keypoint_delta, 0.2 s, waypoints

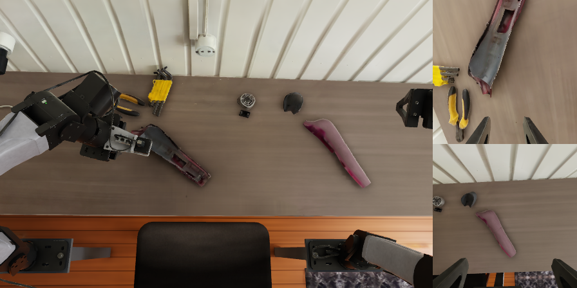R 440 555 260, 3 88 47, 100 -1 -3, 92. L -183 738 234, 26 96 10, -23 16 -96, 37. Camera 865, 6 95 31, 100 -6 0

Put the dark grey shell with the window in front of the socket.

L550515508487501497517500474
